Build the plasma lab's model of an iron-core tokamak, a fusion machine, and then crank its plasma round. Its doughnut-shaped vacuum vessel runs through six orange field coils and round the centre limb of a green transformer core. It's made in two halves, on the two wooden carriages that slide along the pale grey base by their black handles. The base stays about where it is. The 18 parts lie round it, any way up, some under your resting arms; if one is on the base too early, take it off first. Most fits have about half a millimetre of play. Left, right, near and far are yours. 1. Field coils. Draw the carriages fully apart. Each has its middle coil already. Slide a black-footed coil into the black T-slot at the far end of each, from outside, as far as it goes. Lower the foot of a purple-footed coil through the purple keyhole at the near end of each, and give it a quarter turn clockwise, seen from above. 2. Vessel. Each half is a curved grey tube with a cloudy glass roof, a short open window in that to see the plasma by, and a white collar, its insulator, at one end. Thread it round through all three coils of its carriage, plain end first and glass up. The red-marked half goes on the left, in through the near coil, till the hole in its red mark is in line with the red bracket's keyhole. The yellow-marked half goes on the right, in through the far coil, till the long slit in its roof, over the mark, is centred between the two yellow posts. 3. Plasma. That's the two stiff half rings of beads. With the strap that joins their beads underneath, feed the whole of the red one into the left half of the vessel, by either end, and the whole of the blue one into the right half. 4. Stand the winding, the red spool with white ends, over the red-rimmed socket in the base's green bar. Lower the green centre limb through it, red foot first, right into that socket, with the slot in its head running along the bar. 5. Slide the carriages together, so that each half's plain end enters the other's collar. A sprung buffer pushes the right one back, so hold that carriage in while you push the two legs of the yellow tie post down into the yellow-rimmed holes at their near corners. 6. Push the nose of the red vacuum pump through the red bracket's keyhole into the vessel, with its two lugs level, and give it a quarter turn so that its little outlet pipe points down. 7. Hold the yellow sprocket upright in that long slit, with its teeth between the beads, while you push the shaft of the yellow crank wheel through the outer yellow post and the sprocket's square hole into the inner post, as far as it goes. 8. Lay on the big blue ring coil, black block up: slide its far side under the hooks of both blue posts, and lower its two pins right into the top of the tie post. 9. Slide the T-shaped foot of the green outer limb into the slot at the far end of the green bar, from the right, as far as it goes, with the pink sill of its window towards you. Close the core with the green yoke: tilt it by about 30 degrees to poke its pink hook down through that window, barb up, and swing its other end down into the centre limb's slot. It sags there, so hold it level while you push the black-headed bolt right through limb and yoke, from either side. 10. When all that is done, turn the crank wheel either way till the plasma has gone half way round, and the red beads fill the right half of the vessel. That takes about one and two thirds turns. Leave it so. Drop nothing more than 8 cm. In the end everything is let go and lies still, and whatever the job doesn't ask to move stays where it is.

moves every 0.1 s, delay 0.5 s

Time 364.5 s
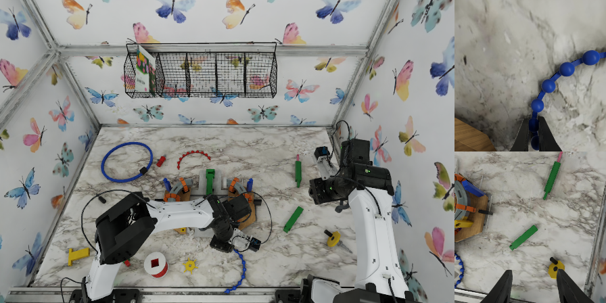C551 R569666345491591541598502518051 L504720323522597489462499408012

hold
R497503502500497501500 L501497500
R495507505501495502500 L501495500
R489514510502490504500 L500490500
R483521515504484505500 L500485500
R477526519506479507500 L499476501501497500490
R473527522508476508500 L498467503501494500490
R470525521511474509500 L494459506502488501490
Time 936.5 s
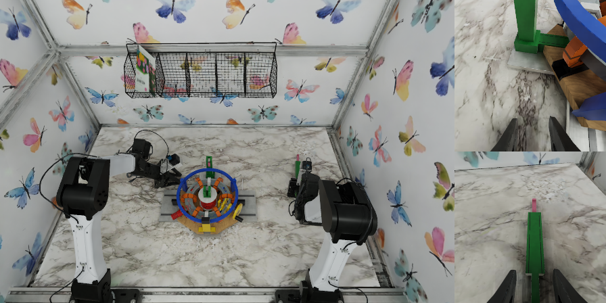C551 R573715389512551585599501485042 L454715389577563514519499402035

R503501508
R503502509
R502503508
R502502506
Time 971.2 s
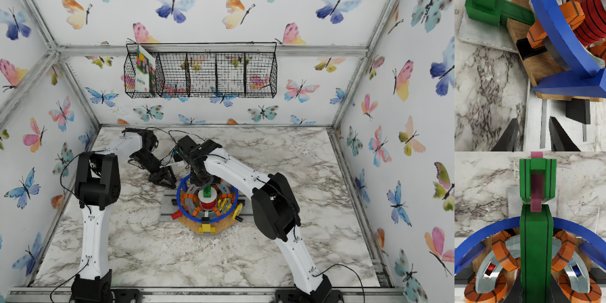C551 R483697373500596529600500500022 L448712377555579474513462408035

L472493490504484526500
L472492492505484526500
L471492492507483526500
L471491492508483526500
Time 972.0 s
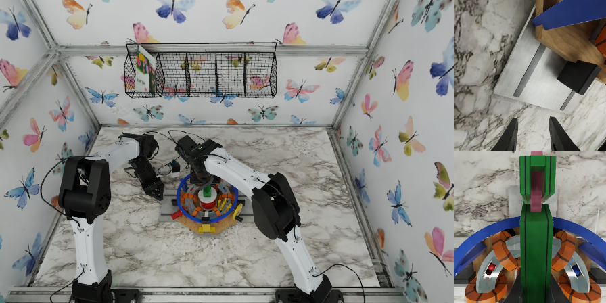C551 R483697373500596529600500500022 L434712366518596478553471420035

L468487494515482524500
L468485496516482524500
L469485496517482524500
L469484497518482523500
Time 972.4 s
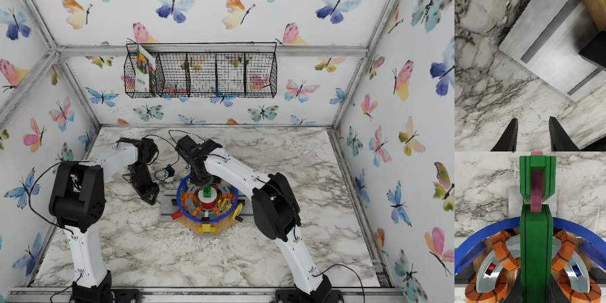C551 R483697373500596529600500500022 L427711361501598481567486428035

L471487500520482520500
L473489504523481518500
L476493511525480514500
L480496517527480512500
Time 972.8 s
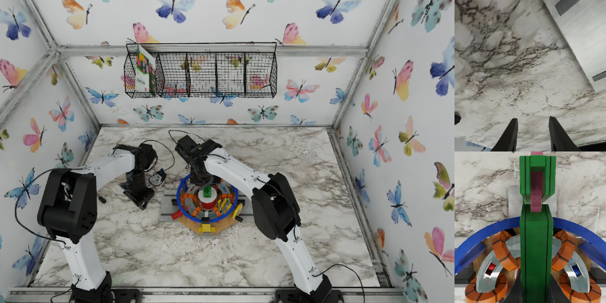C551 R483697373500596529600500500022 L418709355480597488580509441035

L482498520528480509500
L483498522529479507500
L483496522530479506500
L484494523531479505500
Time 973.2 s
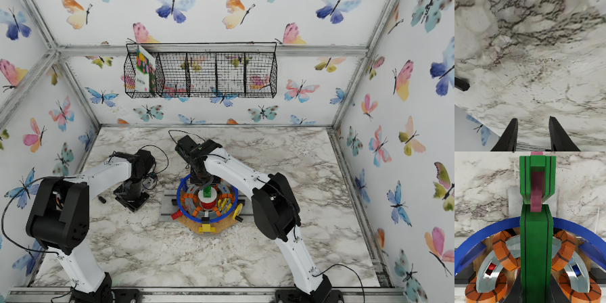C551 R483697373500596529600500500022 L412708352468594494585527455035

L483493521531479505500
L482492521531478504500
L481491520532478504500
L481489520532477503500
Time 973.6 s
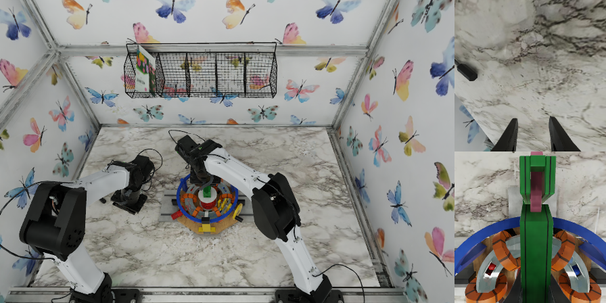C551 R483697373500596529600500500022 L408711353461592506589540479035

L480488518532477503500
L480486519532477502500
L480485516532477502500
L480484516533478502500
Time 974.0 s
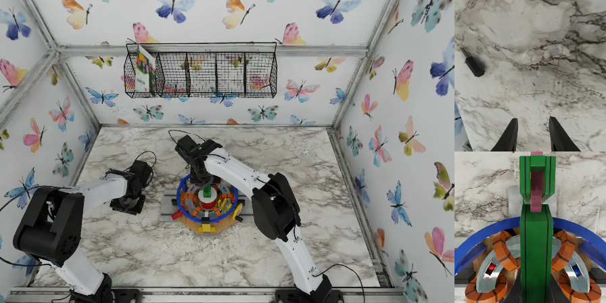C551 R483697373500596529600500500022 L405713354457589517590543503035

L480483514533478501500
L479482513533478501500
L479481513533477500500
L479480512533477500500
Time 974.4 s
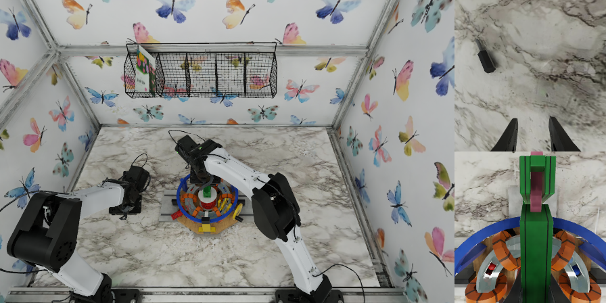C551 R483697373500596529600500500022 L402715355454585525588540525035

L480480510533478500500
L479479508533478500500
L479481509531480500500
L478482512528482500500
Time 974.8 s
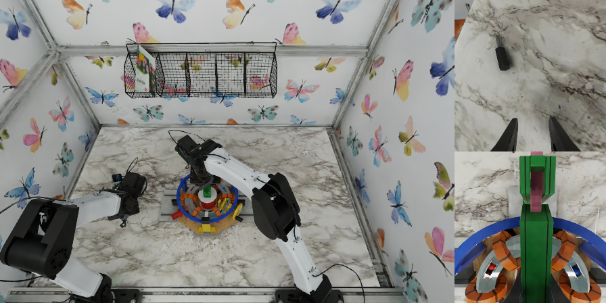C551 R483697373500596529600500500022 L399715355450580534582531548035

L482483513522487501500
L484484513518491502500
L486487512514493503500
L485491510511494503500
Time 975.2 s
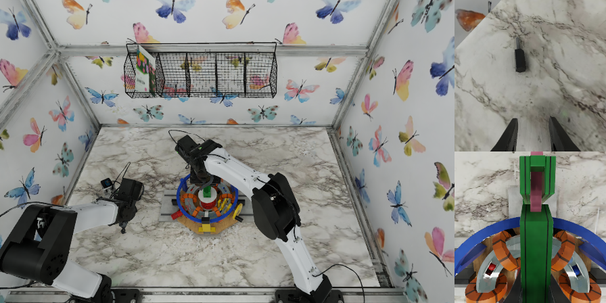C551 R483697373500596530600500500022 L396715355446573541573516567035

L485493510509495504500
L486494509507495504500
L487495508507496504500
L489493507506497504500
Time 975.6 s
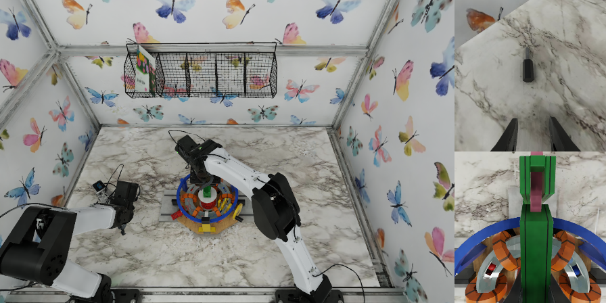C551 R483697373500596530600500499022 L392714357444568547566504575035

L491491507506497504500
L492490505506498504500
L493491505506497504500
L493491504505497504500
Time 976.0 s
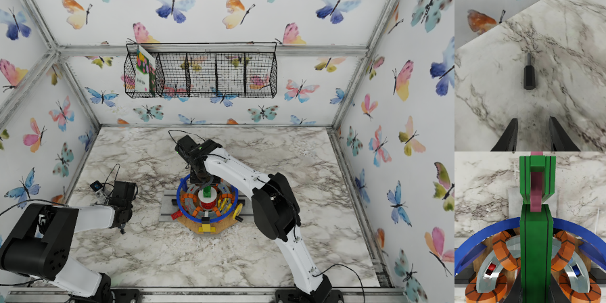C551 R483697373500596530600500499022 L391715358443567547564502577035

L492491503505497503500
L493492502504497503500
L494493502503498503500
L496495501502499502500
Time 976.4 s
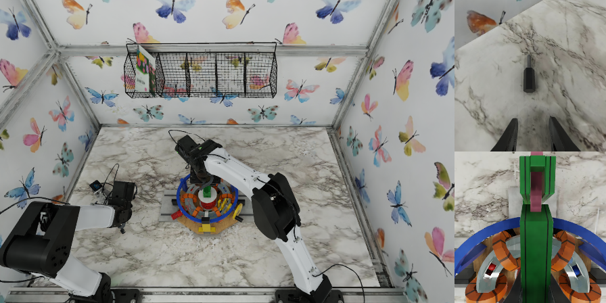C551 R483697373500595530600500499022 L390716359442567547564501577035

L498496501
L499498500
hold
hold
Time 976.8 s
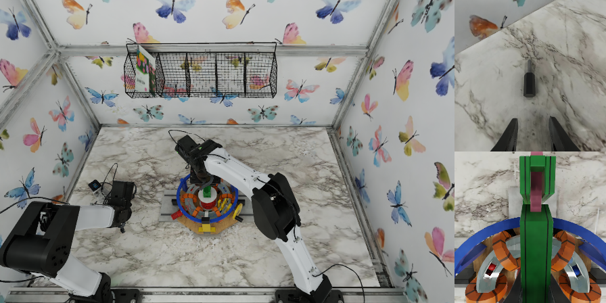C551 R483697373500595530600500499022 L389715360441564548563500578035

hold
L497501502
L494504504
L490509507501499499500
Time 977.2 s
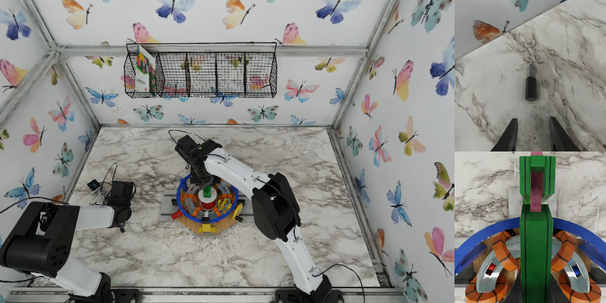C551 R483697373500595530600500499022 L388714360439563548562500578035

L489513509
L491516510
L496512509500502498500
L499510510500503497500
L500509511500503497500
